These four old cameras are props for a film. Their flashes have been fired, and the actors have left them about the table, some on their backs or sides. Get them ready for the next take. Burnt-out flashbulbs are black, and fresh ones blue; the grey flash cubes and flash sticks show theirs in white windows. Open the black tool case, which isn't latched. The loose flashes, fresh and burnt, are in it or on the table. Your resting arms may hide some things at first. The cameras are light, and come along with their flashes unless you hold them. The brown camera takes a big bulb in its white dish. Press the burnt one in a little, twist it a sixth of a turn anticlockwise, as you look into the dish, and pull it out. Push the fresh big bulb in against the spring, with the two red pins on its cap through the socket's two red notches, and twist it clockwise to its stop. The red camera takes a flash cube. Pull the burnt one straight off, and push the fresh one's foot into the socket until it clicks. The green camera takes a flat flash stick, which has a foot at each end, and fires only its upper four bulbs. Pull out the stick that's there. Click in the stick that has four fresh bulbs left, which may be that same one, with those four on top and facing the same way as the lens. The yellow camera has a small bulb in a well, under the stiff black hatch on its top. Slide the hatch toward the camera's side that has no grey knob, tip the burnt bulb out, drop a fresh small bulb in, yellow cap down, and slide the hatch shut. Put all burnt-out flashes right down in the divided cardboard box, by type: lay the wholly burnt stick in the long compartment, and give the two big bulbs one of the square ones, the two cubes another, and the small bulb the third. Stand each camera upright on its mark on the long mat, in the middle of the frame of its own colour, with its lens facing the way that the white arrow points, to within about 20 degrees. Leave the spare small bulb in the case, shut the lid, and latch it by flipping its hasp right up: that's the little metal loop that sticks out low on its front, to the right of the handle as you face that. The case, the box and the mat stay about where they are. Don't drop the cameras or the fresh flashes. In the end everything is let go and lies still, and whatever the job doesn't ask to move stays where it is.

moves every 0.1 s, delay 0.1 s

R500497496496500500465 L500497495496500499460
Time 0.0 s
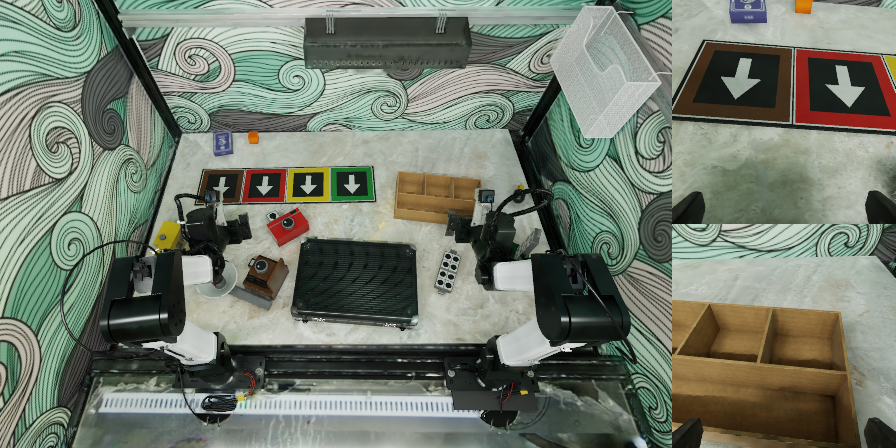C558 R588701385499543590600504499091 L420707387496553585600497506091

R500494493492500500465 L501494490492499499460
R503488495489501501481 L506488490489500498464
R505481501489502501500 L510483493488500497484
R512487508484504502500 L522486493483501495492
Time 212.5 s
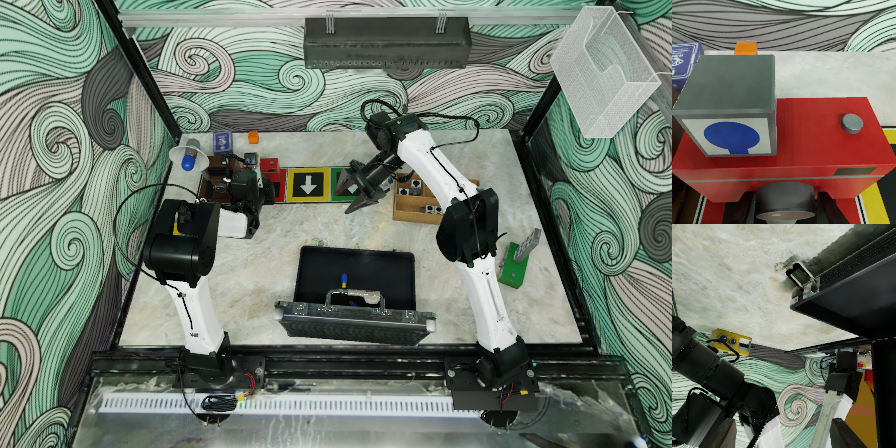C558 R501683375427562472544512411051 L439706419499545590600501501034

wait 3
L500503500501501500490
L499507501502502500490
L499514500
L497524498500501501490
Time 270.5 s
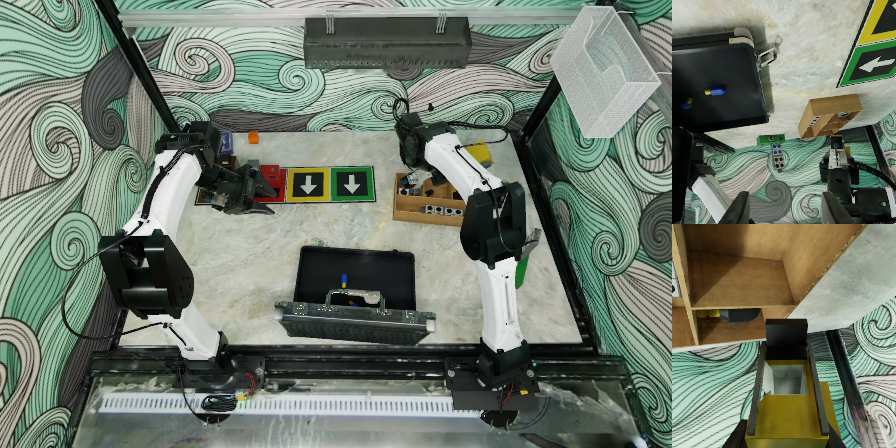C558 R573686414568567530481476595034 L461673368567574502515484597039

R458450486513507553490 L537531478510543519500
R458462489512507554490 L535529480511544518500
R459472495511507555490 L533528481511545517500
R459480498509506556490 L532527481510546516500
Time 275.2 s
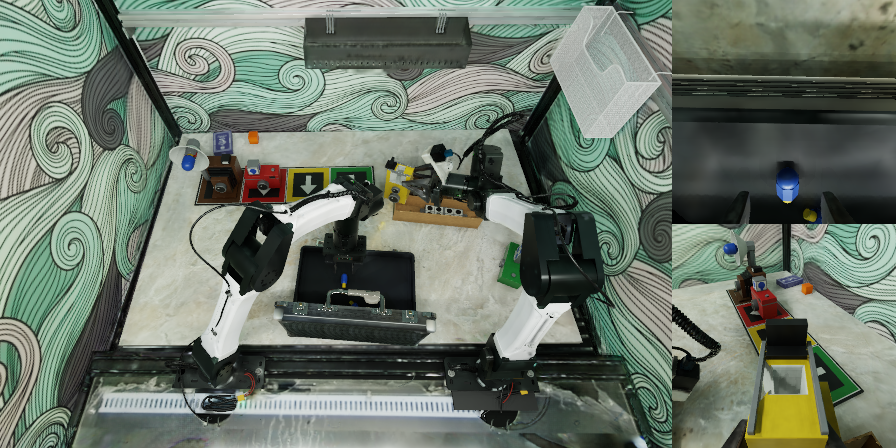C558 R541679400411526537539504592034 L498715347495595471600502491039

L503506495502499498500
L502504495
L500502495
L500499496
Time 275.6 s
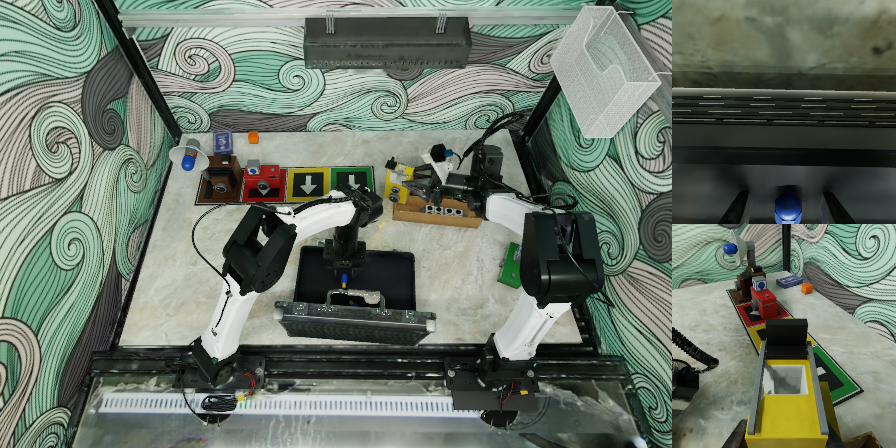C558 R541679400411526537539504592034 L498718346495596471600502491039

L500497496
L500497496
L501497496
L500497496
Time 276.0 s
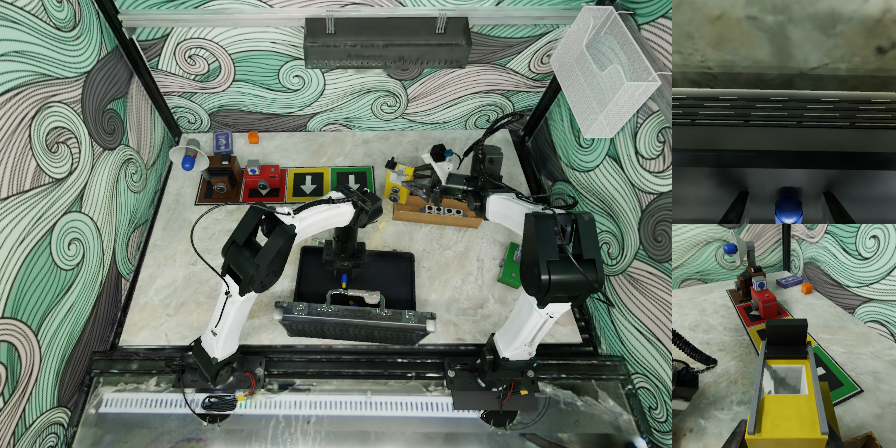C558 R541679400411526537539504592034 L498719346496596472600502491039

L500497496
L500497497
L501498498
L501498500
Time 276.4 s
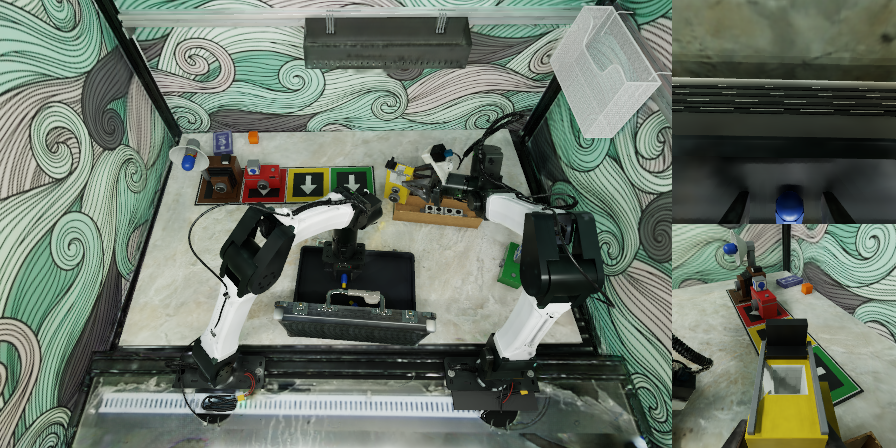C558 R541679400411526537539504592034 L498719345496596472600501491039

L501498500
L500498500
hold
hold
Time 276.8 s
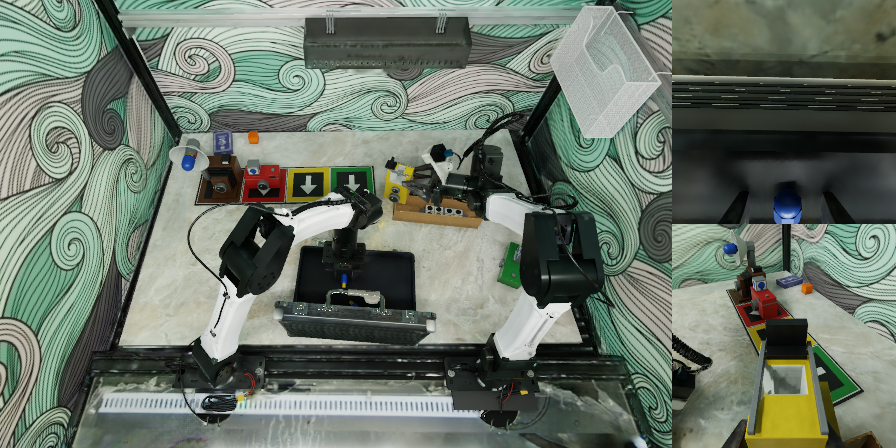C558 R541679400411526537539504592034 L498718345497596472600501492039

hold
hold
hold
L500500500500500500460
L499500500500500500460
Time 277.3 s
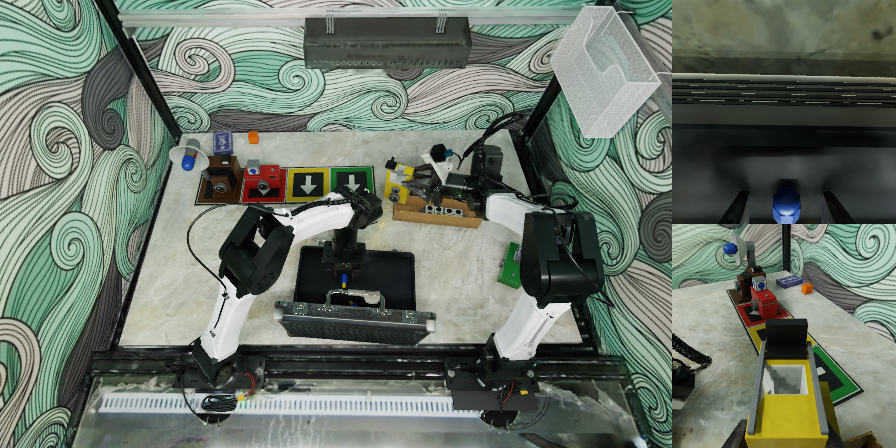C558 R541679400411526537539504592034 L498718345497596472600501492027

L499500500500500500484
L500500500500500500486
L500500500500500500486
L500500501500500500486
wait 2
L500500500
L499499499499500501490
L498496498
L497492497498500502490
L496485497498500502490
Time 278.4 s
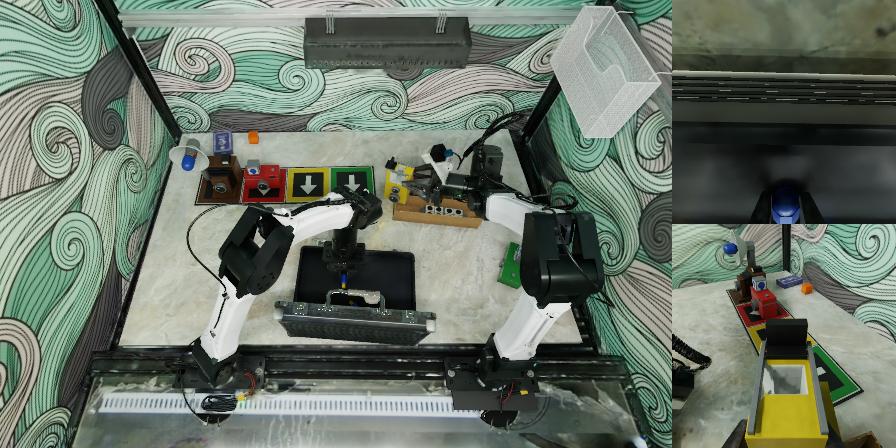C558 R541679400411526537539504592034 L498718345497596472600501492015

L496477497498501502490
L500467504502501500490
L502459509505502499490
L510446525513503495490
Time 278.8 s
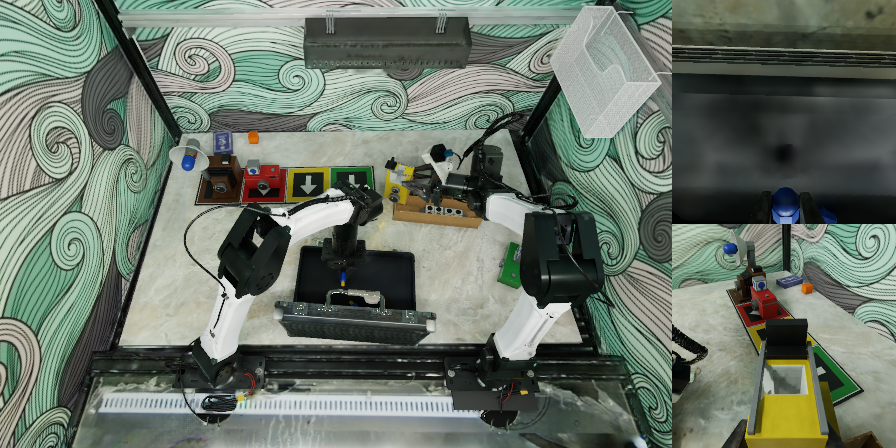C558 R541679400411526537539505592034 L498712345497596472600501492015

L516437537519505491490
L522432552528507488490
L525430560535509486490
L529434566541510486490
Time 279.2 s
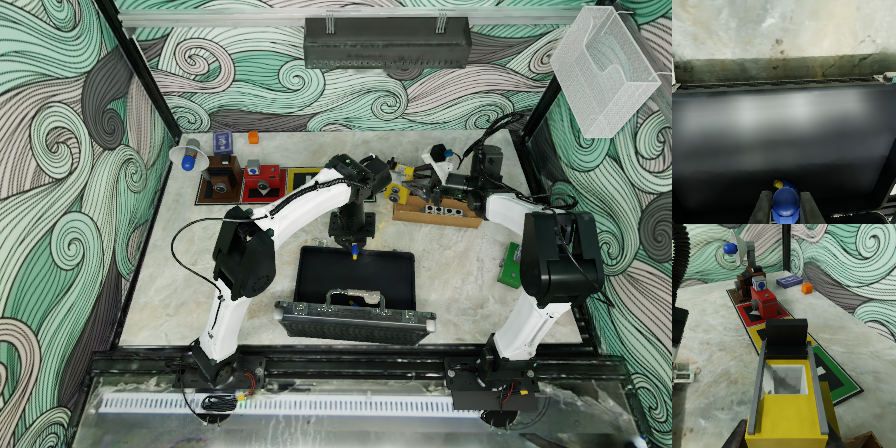C558 R541679400411526537539505592034 L506693357509599492599490488015

L533437573546511486490
L534439576550509486490
L535438578553507486490
L530431573554504486490
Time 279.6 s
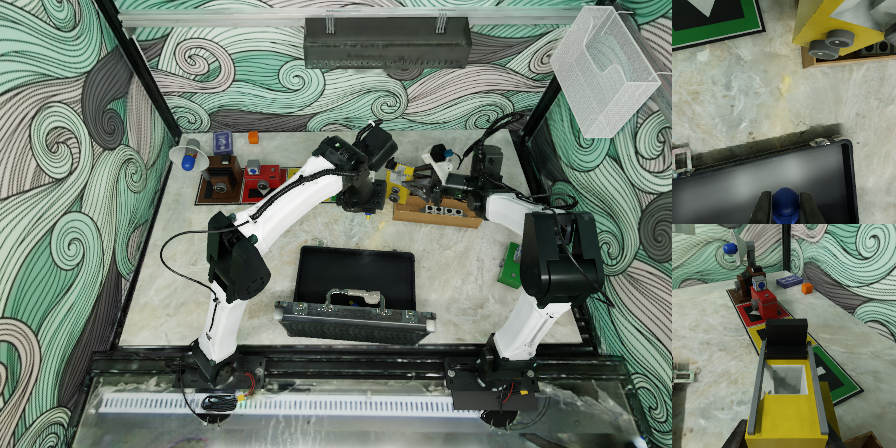C558 R541679400411526537539505592034 L514676375525593528595483473015

L526425569554501486490
L522424560553498486490
L519423554551496486490
L522439543546495488490
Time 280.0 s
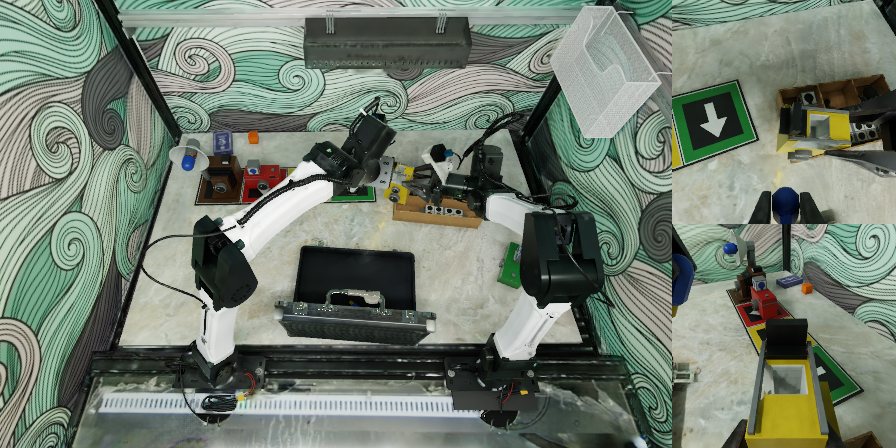C558 R541679400411526537539505592034 L520661392535569563592487463015

L526451536542496488490
L531477525535497491490
L533495518529499494490
L531509512522500497490
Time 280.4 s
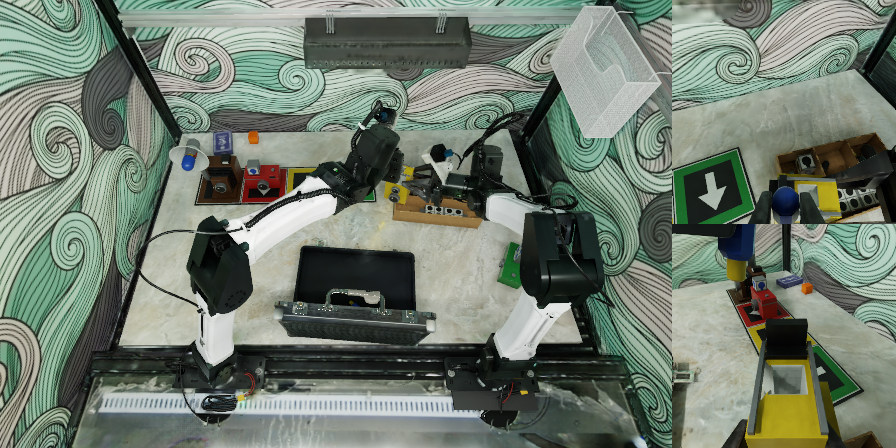C558 R541679400411526537539505592034 L526655399538544581592493460015

L529523508516500500490
L519520507511499500490
L512509507509498499490
L507495509508498497490
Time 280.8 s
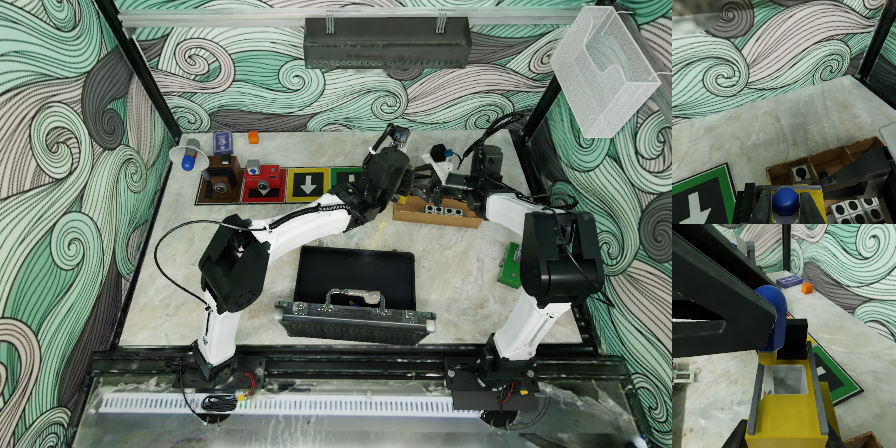C558 R541679400411526537539505592034 L533663398540536584591499458015

L505490509508498496490
L505494508506498497490
L504496507505498497490
L504499506504498498490
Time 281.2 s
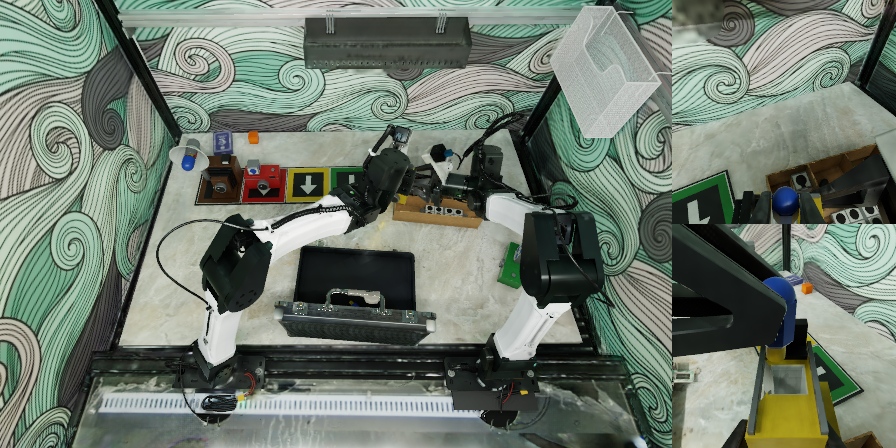C558 R541679400411526537539505592034 L534662399540532586591500458015

L504500504503499499490
L503498502
L502496500
L502496500
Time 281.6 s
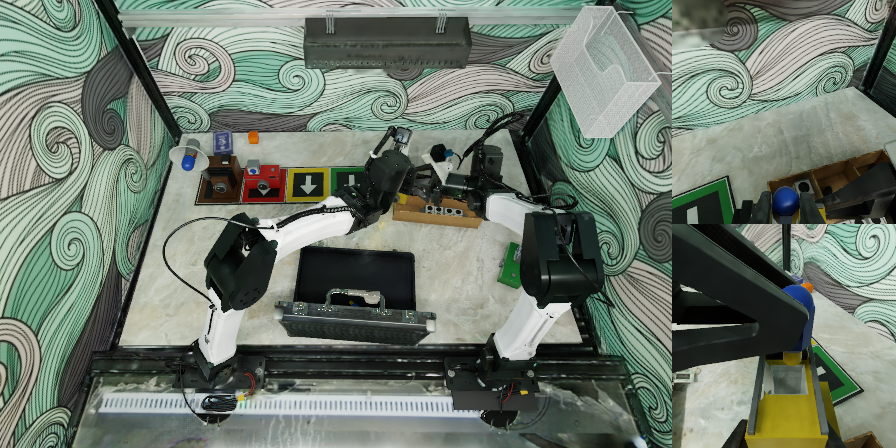C558 R541679400411526537539505592034 L534662401538530587591500460015

L501497499
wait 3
L500501499500500499490
L499504499501501498490
L499509498
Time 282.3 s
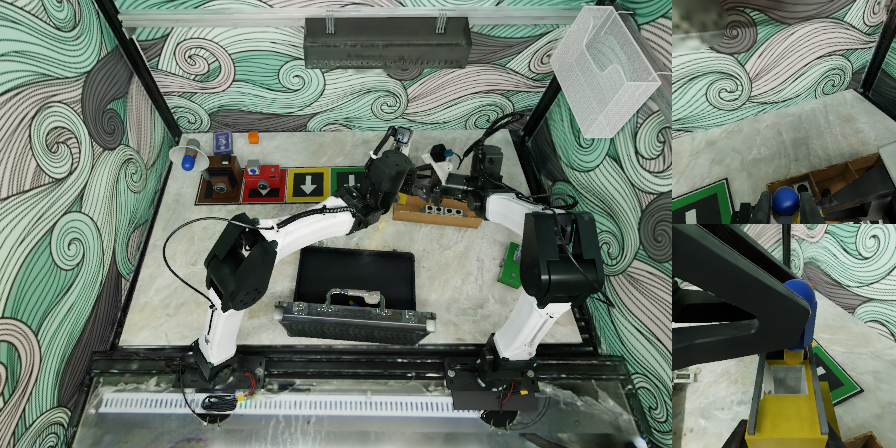C558 R541679400411526537539505592034 L535662401539529588591500459015

L498517498500501500490
L498516498
L499512499
L499511499
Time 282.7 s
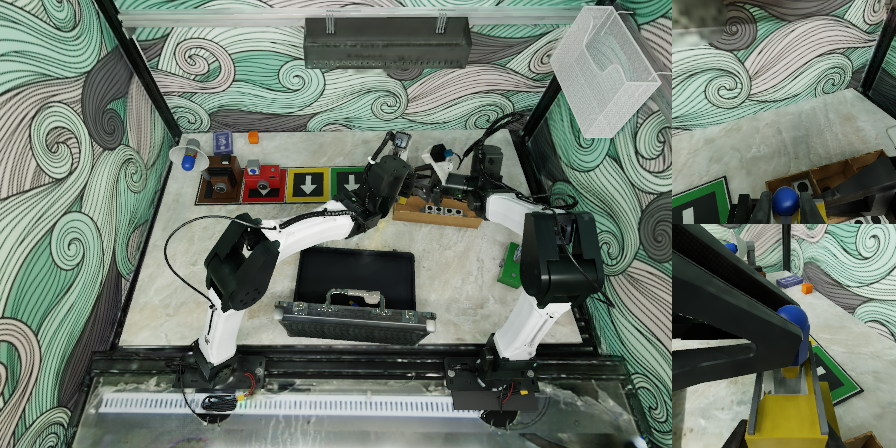C558 R541679400411526537539505592034 L534664400539528588591500459015

L499512499
L499514499
L499514499
L499513499
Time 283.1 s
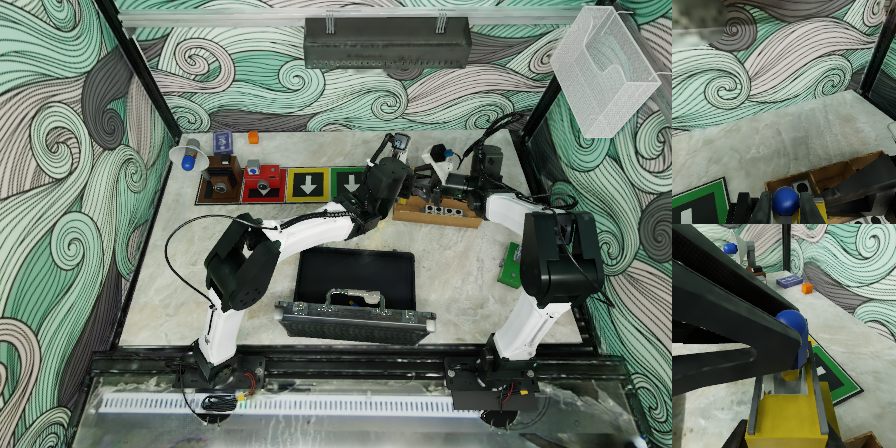C558 R541679400411526537539505592034 L534665400539527588591499459015

L499513499
L499512499498501502490
L499512499497501502490
L499512499497501502490
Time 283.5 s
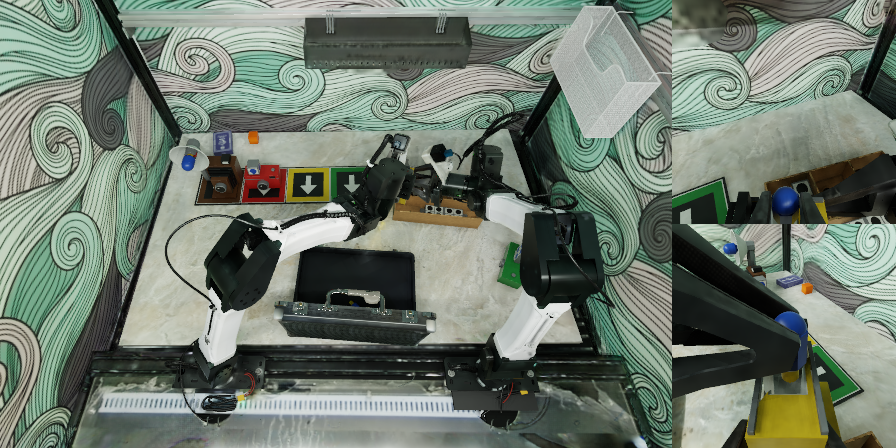C558 R541679400411526537539505592034 L534665400539526588591499459015

L499512499497501502490
L499512499498500502490
L499512499498500502490
L499509500
L500503500
hold
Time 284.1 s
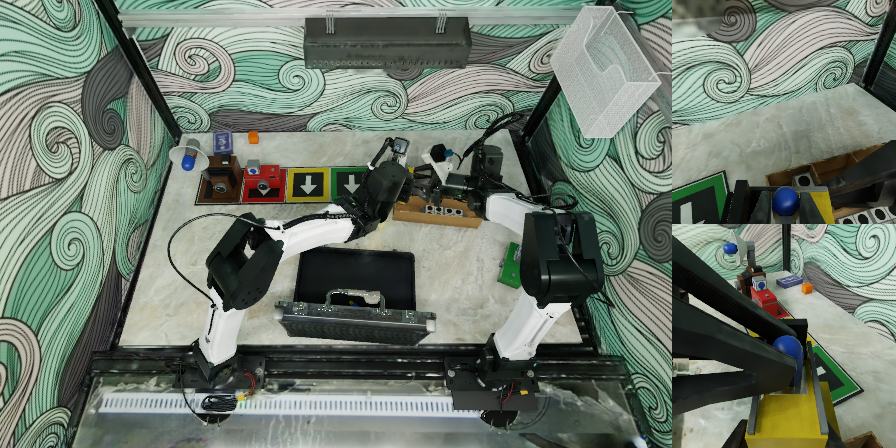C558 R541679400411526537539505592034 L534669400539529587591500459015

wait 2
L500498500
L500498500
L500498500
L500498501
L500498501
L500498500
L500498500
L500498500
L500498501
L500498500
L500498500
L500498500
L500498500500500499514
L500498501500500499509
L500498500500500499507
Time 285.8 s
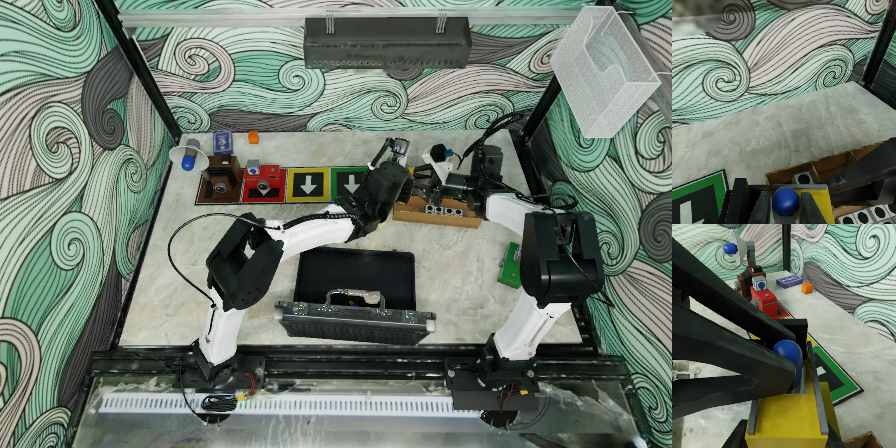C558 R541679400411527537539505592034 L534669400539529587591500459020

L500498500
L500498500
L500498500
hold
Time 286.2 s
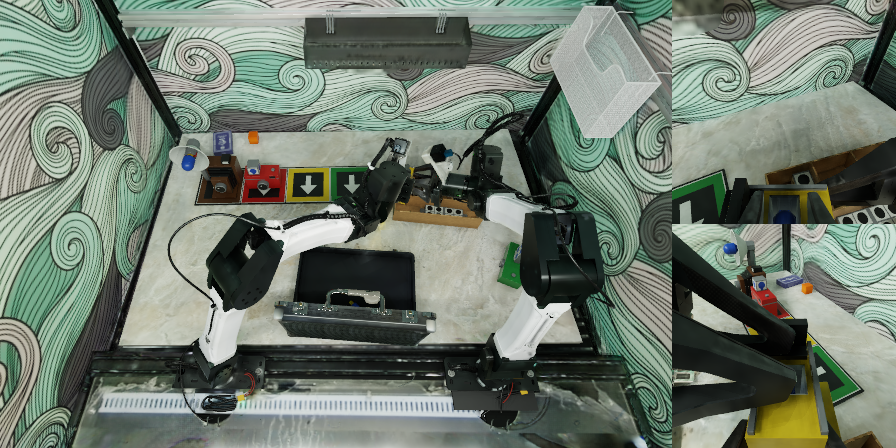C558 R541679400411527537539505592034 L534669400539529587591500459023

hold
L500498500
hold
L500499500
L499498498
L498497496
L496495494500500501500
L494493491
L492489486
L490485482
L491479479
L490476479
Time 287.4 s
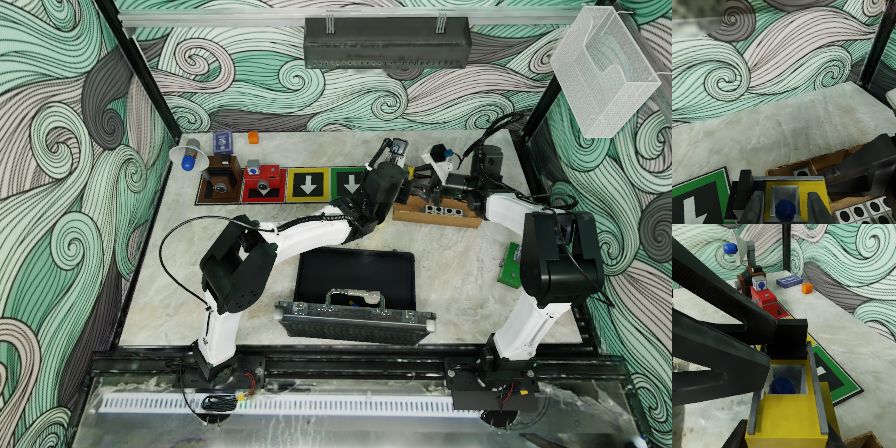C558 R541679400411527537539505592034 L533666397540529587591500458023

L492483485
L492493491
L493503495499498502500
L493506497499498502500
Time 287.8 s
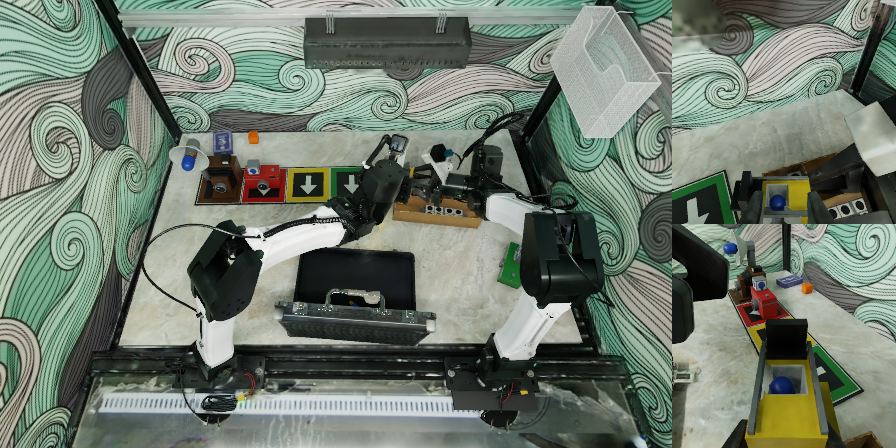C558 R541679400411527537539505592034 L532660393541527587590498457023

L494505497
L494502497
L495499497
L497497498
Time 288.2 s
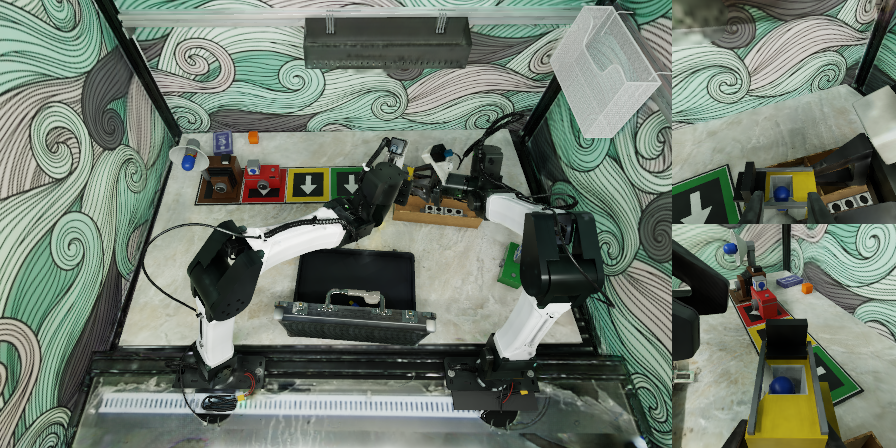C558 R541679400411527537539505592034 L531662393540529587591499458023

L499497498
hold
hold
hold
